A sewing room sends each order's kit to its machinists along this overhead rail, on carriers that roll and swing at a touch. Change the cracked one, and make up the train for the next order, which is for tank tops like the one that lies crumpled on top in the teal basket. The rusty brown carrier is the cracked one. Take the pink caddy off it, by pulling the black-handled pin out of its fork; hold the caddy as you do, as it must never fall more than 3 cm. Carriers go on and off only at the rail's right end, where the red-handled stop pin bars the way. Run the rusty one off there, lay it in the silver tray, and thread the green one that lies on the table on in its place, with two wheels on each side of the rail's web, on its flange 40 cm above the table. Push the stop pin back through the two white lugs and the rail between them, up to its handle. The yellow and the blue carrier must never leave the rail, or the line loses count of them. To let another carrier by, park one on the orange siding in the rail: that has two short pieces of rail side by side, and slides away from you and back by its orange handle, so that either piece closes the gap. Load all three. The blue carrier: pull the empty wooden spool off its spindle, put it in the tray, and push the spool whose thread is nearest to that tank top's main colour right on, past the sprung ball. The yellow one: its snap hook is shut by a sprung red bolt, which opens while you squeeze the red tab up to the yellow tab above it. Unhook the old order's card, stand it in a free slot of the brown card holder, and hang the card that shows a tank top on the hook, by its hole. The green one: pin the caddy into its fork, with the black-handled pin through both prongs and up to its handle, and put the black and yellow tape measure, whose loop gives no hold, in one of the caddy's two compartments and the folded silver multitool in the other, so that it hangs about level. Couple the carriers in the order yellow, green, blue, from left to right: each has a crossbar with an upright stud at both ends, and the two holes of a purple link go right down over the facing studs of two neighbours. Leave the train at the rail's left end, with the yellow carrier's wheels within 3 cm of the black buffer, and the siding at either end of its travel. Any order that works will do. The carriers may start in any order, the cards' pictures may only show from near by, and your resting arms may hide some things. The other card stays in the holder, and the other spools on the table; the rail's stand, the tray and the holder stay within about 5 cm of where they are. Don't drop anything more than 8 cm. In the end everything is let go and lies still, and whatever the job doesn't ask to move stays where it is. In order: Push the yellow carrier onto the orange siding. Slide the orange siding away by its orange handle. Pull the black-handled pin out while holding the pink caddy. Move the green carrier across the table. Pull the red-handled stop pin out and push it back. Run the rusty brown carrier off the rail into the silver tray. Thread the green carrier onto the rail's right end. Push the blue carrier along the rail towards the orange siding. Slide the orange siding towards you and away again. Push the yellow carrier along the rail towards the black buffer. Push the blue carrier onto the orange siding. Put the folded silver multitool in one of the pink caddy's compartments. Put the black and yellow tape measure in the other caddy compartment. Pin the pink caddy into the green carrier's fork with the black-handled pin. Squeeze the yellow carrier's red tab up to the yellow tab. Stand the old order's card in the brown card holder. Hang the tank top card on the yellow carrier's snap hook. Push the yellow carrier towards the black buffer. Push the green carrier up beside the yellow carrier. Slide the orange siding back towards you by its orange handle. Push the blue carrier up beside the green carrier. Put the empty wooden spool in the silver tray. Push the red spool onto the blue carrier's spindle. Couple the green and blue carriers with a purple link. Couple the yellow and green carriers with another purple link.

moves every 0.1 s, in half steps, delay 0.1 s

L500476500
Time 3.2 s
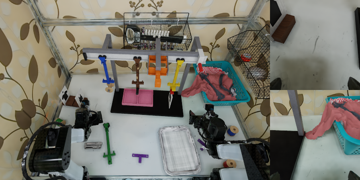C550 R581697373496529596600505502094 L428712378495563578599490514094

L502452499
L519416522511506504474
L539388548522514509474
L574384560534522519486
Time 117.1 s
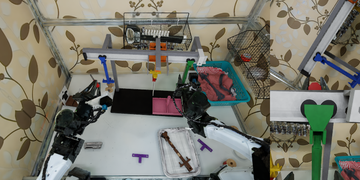C550 R553642387504488599600499496054 L464617361535475590554584502014

R524496404 L635408508524526490490
R571478399506504504500 L633414504523520489490
R610464406506506504500 L630416501523518489490
R635464417504504500500 L627426501521514488490
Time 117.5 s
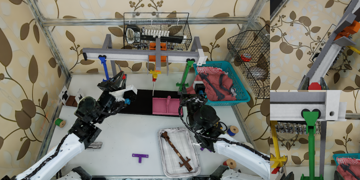C550 R562637371506483598600503494054 L491609364551469580556583497014

R632478420 L623438502519512489490
R601502433491492491500 L617450503517510489490
R573522449484484490500 L613460503514510489490
R534538474478480491500 L607472501513510489490
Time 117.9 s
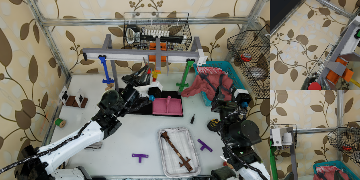C550 R588625355515473595599505485054 L513604364558463573558582496014

R514538487479478494500 L606480499514510491490
R487524495486476498500 L608492494514510491490
R479508497493478499500 L612502492514510491490
R479498499496484502500 L615516484514512491490
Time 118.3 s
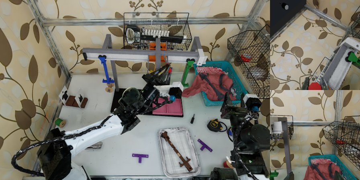C550 R592631353510482598599501490055 L533605364563458566559581495014

R486492498501490502500 L617526479514512491490
R491486495503494501500 L609532472514512491490
R496486495 L603536465513512489490
R498486496 L584524463514510487490
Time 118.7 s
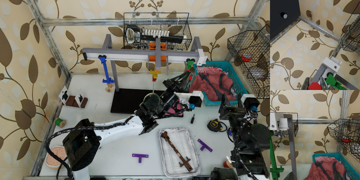C550 R590632354506483598600501494055 L550612361567455559559580494014

R498490496 L571510463516508483490
R501494497 L549500476513506485490
L532496489509504487490
L516498510505502493490
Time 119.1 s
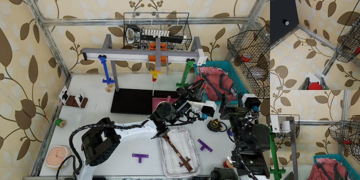C550 R590630353505482598600501495055 L562617357568448553563577494014

L509502527502500499490
L509506531
L509510533
L512520525
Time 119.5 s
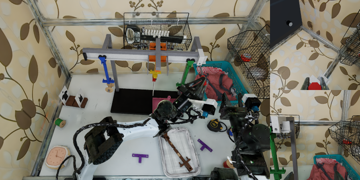C550 R590630353505482598600501495055 L561614359565445552566575497014

L516532514496502506490
L520532508495502509490
L519530506495502507490
L517530507495502507490
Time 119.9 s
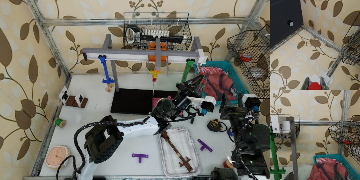C550 R590630353505482598600501495055 L561614360565445552566575497014

L517530507495502507490
L517530507495502507490
L517530507495502507490
L517528507496502506490
L513522505496502506490
L507510501
hold
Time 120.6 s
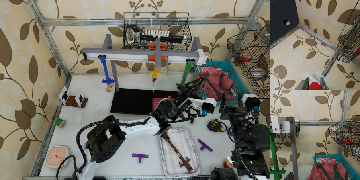C550 R590630353505482598600501495055 L564619361568449553562578495014

L497490499
L496490497
L496490497
L496490497
L496490497
L496490500
L496490500
L497492499
L497492499
L497494499
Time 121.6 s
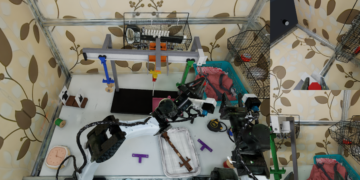C550 R590630353505482598600501495055 L564619361568449553563578494014

L497494499
L497496499
L497496499
L497496499
L497496499
L497496499
L497496499
L498496501
L498496501
L498498505
L499500507
L501500511
L503504512
L504506509
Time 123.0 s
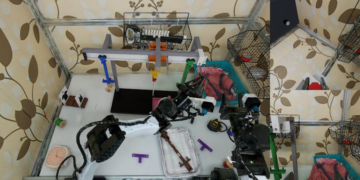C550 R590630353505482598600501495055 L563618362567448553563577495014

L508514507
L508518507
L509518505
L509518505
L509518505
L509518505
L509518505
L509518505
L507518505
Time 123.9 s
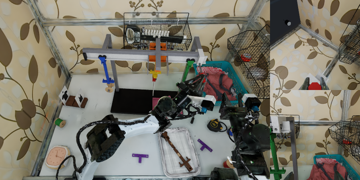C550 R590630353505482598600501495055 L563616363567447552564577495014

L506514504
L504508503
hold
hold
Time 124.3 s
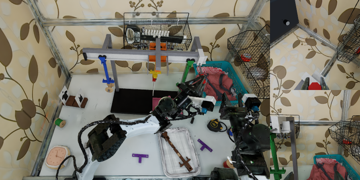C550 R590630353505482598600501495055 L564618363568448552563577495014

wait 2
L499500503
L500500504
L501500506
L501500506
L502502508
L502504508
L502504513
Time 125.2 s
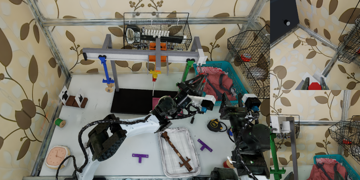C550 R590630353505482598600501495055 L564618364568448552564577495014

L502506513
L502504513
L500502509
L499500507
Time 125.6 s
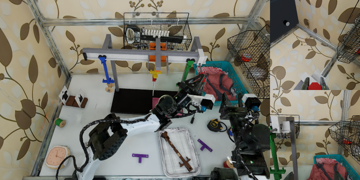C550 R590630353505482598600501495055 L564619365568448552563577495014

L500500504
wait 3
L500500504
L498500505
L500500509
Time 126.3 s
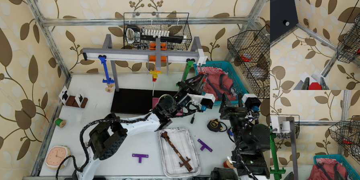C550 R590630353505482598600501495055 L564618366568448552563577494014

L500500513
L502500517
L501500520
L501500520
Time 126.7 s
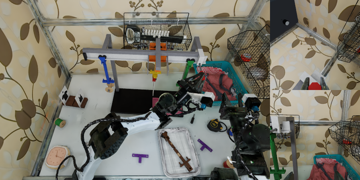C550 R590630353505482598600501495055 L564618368568448552563578495014

L501500520
L502500521
L502500521
L502500521
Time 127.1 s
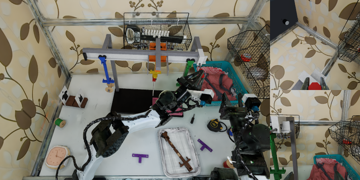C550 R590630353505482598600501495055 L565618372568448552563578495014

L501500520
L501500520
L501500520
L501500520
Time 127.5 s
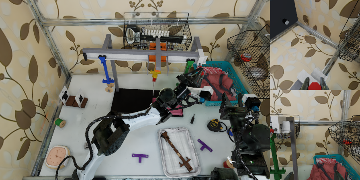C550 R590630353505482598600501495055 L565618375568448552563578495014

L502500517
L502500517
L500500518
L501500515
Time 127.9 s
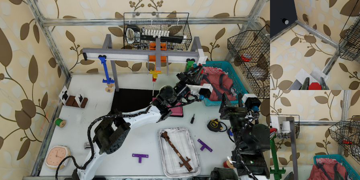C550 R590630353505482598600501495055 L565618378568449552563578495014

L500500513
L500500509
L499500507
hold
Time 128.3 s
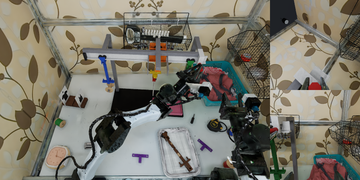C550 R590630353505482598600501495055 L565618380568449552563578494014

hold
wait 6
L499500503502498499538
L499500503502498499538
L499502503500498500528
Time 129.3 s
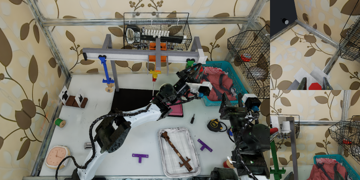C550 R590630353505482598600501495055 L565618380568448552563577495035

L503504496
L505504493
L505506493
L504506494
L501506497
L501506497
L501504497
L501506497
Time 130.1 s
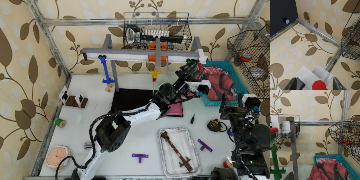C550 R590630353505482598600501495055 L564618381567448553563577496050

L501504497
hold
hold
hold
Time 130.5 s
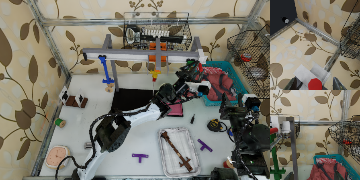C550 R590630353505482598600501495055 L565619381567449553563578495050

L497496499
hold
L497496499
L497496499
L497494499
L499494498
L499496498
L500496500
L500496500
L500496500
L500496500
L500496500
L500496500
L500496500
L500496500
L500496500
L500496500
L496496495
L492498493504500498500
L488502488
L484506486
L481510483
L476500478
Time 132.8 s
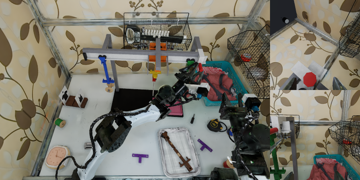C550 R590630353505482598600501495055 L564623381568450553562578495050

L472486474
L467476469505502493500
L465474466505502493500
L466480463505502493500
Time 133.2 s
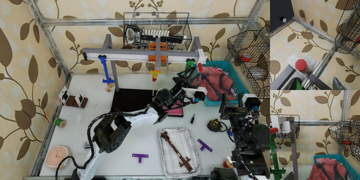C550 R590630353505482598600501495055 L562626379568450554561579495050

L440502469503498492500
L414520475497494490500
L388532494492490484518
L374524510488488475518
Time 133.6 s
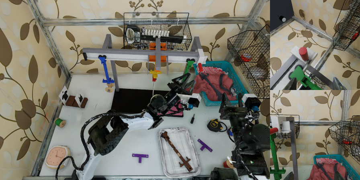C550 R590630353505482598600501495055 L554634374569453555560579493058

L352506530482484467510
L339496536475484463500
L339472534471484459500
L341458530467484456500
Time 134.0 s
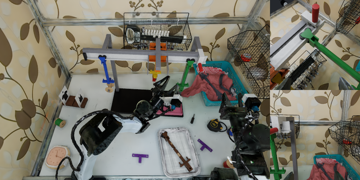C550 R590630353505482598600501495055 L532640381558455568569572489067

L349452527464484453500
L357464525461486457500
L358488524453486458500
L358510524448486461500
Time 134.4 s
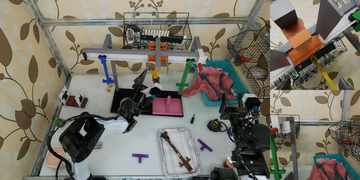C550 R590630353505482598600501495055 L509630384540454579584552487067

L352540521445486460500
L350558515447486459500
L347584510449486458500
L350598506451488455500
